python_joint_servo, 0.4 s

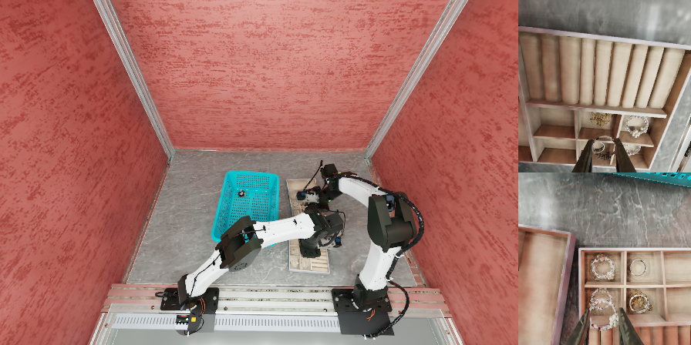R joints 11 110 75 -49 -28 -82, 350 -159 54, 1 47 -88, 100 6 5, 28. L joints -70 132 114 -69 2 19, 160 -125 54, -1 -6 -100, -100 -3 2, 22. Camera -122 62 880, 63 0 -77, 1 -100 0
right.servo_j([0.196, 1.916, 1.314, -0.853, -0.488, -1.426])
right.gripper.move(0.028)
left.servo_j([-1.221, 2.295, 1.985, -1.206, 0.029, 0.338])
left.gripper.move(0.022)

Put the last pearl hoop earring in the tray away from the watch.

right.servo_j([0.183, 1.947, 1.333, -0.860, -0.535, -1.464])
right.gripper.move(0.022)
left.servo_j([-1.224, 2.340, 2.048, -1.232, 0.001, 0.316])
left.gripper.move(0.017)
